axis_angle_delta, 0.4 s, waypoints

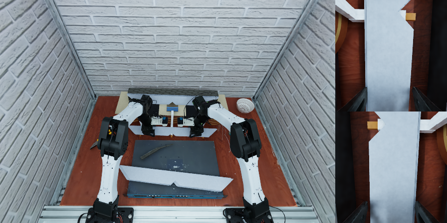R 425 -80 42, 1 33 -95, 100 -2 0, 67. L 430 138 40, 0 -33 -95, -100 2 -1, 66. Camera -118 64 890, 63 -1 -78, 0 -100 1

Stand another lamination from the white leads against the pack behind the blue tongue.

right position: 0.0 0.0 -0.2; gripper: 6.6
left position: 0.1 0.0 -0.1; rotation: 0.37 -0.59 -0.72 0.7; gripper: 6.6
